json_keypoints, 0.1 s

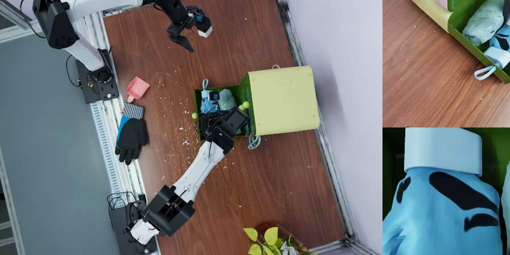R 362 45 33, -1 51 -86, 99 -13 -9, 61. L 365 276 183, 42 -56 -72, -79 -61 1, 64. Camera 269 -38 915, 1 6 -100, 97 -25 -1
{"right": {"points": [363.0, -16.5, 136.2, 321.5, 49.9, 36.6, 401.6, 39.3, 29.2]}, "left": {"points": [314.8, 342.8, 268.7, 331.6, 250.1, 183.4, 398.1, 301.0, 182.3]}}

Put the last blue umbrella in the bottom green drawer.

{"right": {"points": [358.9, -16.4, 156.5, 317.7, 48.2, 55.5, 398.3, 37.4, 48.6]}, "left": {"points": [314.5, 342.8, 268.6, 331.4, 250.1, 183.3, 397.8, 300.9, 182.2]}}
